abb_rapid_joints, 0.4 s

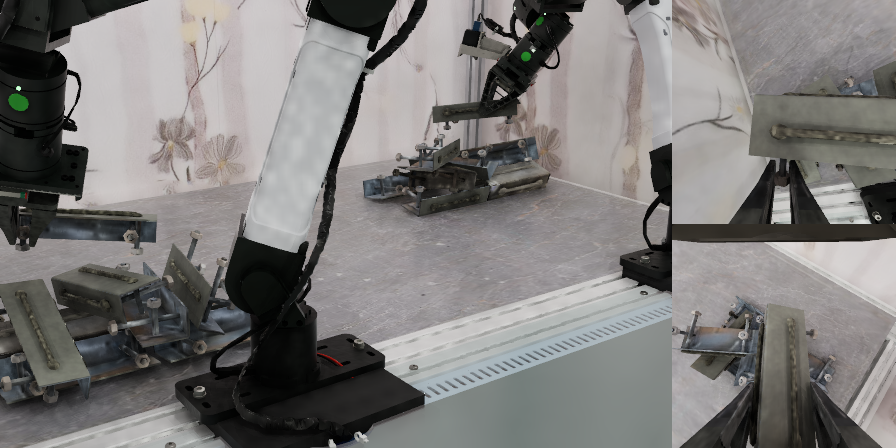R joints -17 116 99 -52 -31 -49, 468 -371 152, 44 38 -81, 61 -79 -4, 56. L joints 59 72 56 -59 21 80, 174 494 152, 45 3 -89, -33 -92 -19, 15. Camera -628 649 401, 80 -51 -30, -54 -84 0
T_ROB_R: MoveAbsJ [-16.5,116.2,98.9,-52.3,-30.8,-49.1], vmax, fine, tool0;
T_ROB_R: g_MoveTo 56.0;
T_ROB_L: MoveAbsJ [58.8,72.4,55.7,-59.1,21.4,80.0], vmax, fine, tool0;
T_ROB_L: g_MoveTo 14.5;

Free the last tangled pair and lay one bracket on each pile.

T_ROB_R: MoveAbsJ [-16.5,119.5,97.5,-52.4,-31.9,-50.6], vmax, fine, tool0;
T_ROB_R: g_MoveTo 15.2;
T_ROB_L: MoveAbsJ [60.2,72.8,50.5,-55.7,25.3,81.9], vmax, fine, tool0;
T_ROB_L: g_MoveTo 0.0;
